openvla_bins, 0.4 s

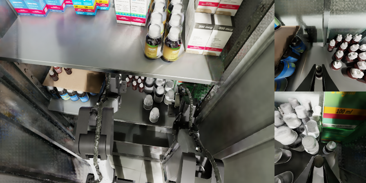R 188 51 850, 2 -40 92, 100 -1 -3, 22. L -102 -63 924, 2 -45 89, 100 9 3, 16. Camera 843, 0 -50 -87

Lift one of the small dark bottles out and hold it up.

124 131 123 117 139 110 42 102 123 63 137 118 85 26
